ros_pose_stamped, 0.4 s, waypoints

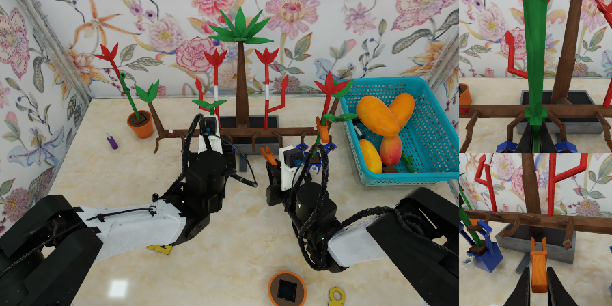R 400 -61 109, 92 38 -13, 37 -92 -9, 13. L 434 78 175, 99 0 -15, 0 -100 0, 8. Camera -2 -1 710, 59 7 -80, 4 -100 -5
right_pose: {position: {x: 0.3996, y: -0.0611, z: 0.1094}, orientation: {x: -0.743, y: -0.113, z: -0.641, w: 0.158}}
right_gripper: {position: 0.0134}
left_pose: {position: {x: 0.4338, y: 0.0783, z: 0.1751}, orientation: {x: 0.759, y: 0.000, z: 0.651, w: 0.002}}
left_gripper: {position: 0.0084}

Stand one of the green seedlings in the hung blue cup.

right_gripper: {position: 0.0000}
left_pose: {position: {x: 0.4313, y: 0.0767, z: 0.1617}, orientation: {x: 0.758, y: 0.001, z: 0.653, w: 0.002}}
left_gripper: {position: 0.0000}
